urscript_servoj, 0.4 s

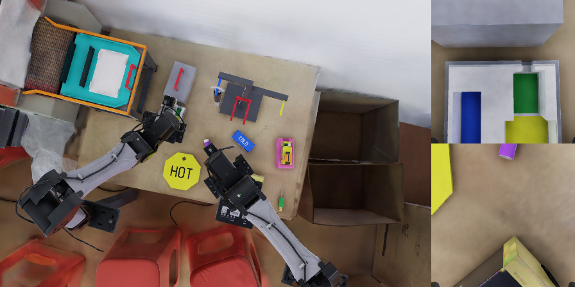R joints 56 123 108 -62 1 4, 265 -11 100, 13 17 -98, 78 -63 -1, 87. L joints -31 108 60 -15 -13 -25, 380 219 24, 50 -3 -86, -6 -100 0, 91. Camera 290 26 1010, 6 2 -100, 28 -96 0
servoj([0.9773, 2.1513, 1.8868, -1.0811, 0.0243, 0.0733]) # right
rq_move(14) # right
servoj([-0.5456, 1.8773, 1.0529, -0.2630, -0.2282, -0.4415]) # left
rq_move(1) # left

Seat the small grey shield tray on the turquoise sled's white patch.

rq_move(18) # right
servoj([-0.5443, 1.8826, 1.0529, -0.2630, -0.2282, -0.4415]) # left
rq_move(11) # left
